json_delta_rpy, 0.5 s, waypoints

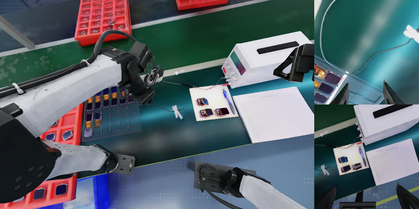R 272 -277 297, 47 -1 -89, -1 -100 1, 92. L 275 121 72, 9 -12 -99, -62 -79 4, 50. Camera 57 3 547, 37 12 -92, 15 -99 -7

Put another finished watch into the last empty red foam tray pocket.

{"right": {"rotation": {"roll": 0.0, "pitch": -0.1, "yaw": 0.0}}, "left": {"position": {"x": -21.5, "y": 220.3, "z": 8.1}, "rotation": {"roll": 4.4, "pitch": 2.4, "yaw": 35.5}}}
